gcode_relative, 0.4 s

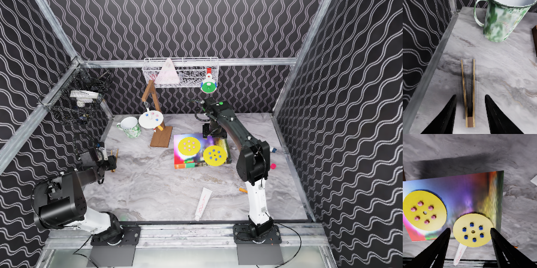R 412 -131 167, 18 2 -98, -1 -100 -3, 69. L 352 426 61, 72 13 -68, 18 -98 0, 45. Camera -126 -70 867, 63 0 -78, -1 -100 -1

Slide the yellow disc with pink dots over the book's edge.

T1 G91 G1 X10.2 Y22.4 Z-17.3 A0.0 B-5.8 C12.0 S40.8
T2 G91 G1 X0.0 Y0.0 Z0.0 A0.0 B0.0 C0.0 S44.6
